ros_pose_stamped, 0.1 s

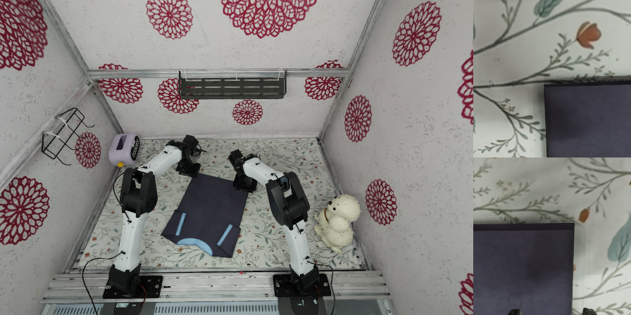R 391 -117 34, 14 -5 -99, -27 -96 1, 37. L 474 149 37, 16 -4 -99, -29 -96 -1, 37. Camera -130 -67 875, 65 -1 -76, -1 -100 0
right_pose: {position: {x: 0.3906, y: -0.1167, z: 0.0342}, orientation: {x: 0.988, y: -0.136, z: 0.075, w: 0.015}}
right_gripper: {position: 0.0368}
left_pose: {position: {x: 0.4739, y: 0.1489, z: 0.0371}, orientation: {x: 0.986, y: -0.147, z: 0.080, w: 0.009}}
left_gripper: {position: 0.0366}

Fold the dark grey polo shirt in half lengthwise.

right_pose: {position: {x: 0.3932, y: -0.1186, z: 0.0188}, orientation: {x: 0.987, y: -0.137, z: 0.079, w: 0.014}}
right_gripper: {position: 0.0375}
left_pose: {position: {x: 0.4738, y: 0.1480, z: 0.0149}, orientation: {x: 0.986, y: -0.146, z: 0.077, w: 0.011}}
left_gripper: {position: 0.0374}
